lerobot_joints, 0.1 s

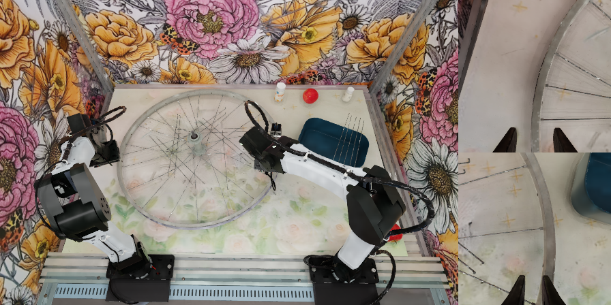R joints 44 101 74 -48 27 49, 322 -103 118, 49 -18 -85, -18 -98 10, 18. L joints 25 96 64 -37 7 7, 345 450 87, 37 5 -93, 28 -96 7, 36. Camera -124 29 928, 51 1 -86, 2 -100 -1
{"right_j1.pos": 43.8, "right_j2.pos": 100.5, "right_j3.pos": 73.9, "right_j4.pos": -48.3, "right_j5.pos": 27.4, "right_j6.pos": 49.4, "right_grip.pos": 20, "left_j1.pos": 25.4, "left_j2.pos": 96.2, "left_j3.pos": 63.9, "left_j4.pos": -36.8, "left_j5.pos": 6.9, "left_j6.pos": 7.3, "left_grip.pos": 39}

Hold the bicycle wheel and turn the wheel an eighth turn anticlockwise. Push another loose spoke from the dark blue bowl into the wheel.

{"right_j1.pos": 39.4, "right_j2.pos": 94.8, "right_j3.pos": 69.7, "right_j4.pos": -45.6, "right_j5.pos": 26.4, "right_j6.pos": 46.8, "right_grip.pos": 20, "left_j1.pos": 25.4, "left_j2.pos": 101.9, "left_j3.pos": 68.8, "left_j4.pos": -39.3, "left_j5.pos": 9.7, "left_j6.pos": 13.6, "left_grip.pos": 40}
